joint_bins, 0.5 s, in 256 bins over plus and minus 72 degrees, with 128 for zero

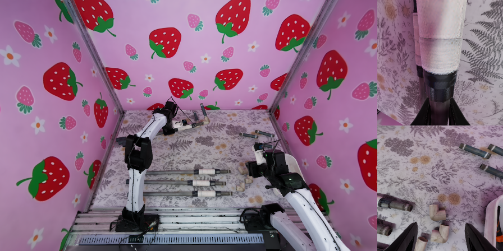R joints 9 41 38 -46 0 -3, 231 -267 152, 67 12 -74, 19 -98 1, 63. L joints -17 127 115 -59 -9 59, 491 183 93, 31 6 -95, -92 -25 -31, 22. Camera -133 45 894, 64 1 -77, -1 -100 -2

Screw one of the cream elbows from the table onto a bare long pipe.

111 121 121 126 116 115 175 130 143 151 111 133 129 0
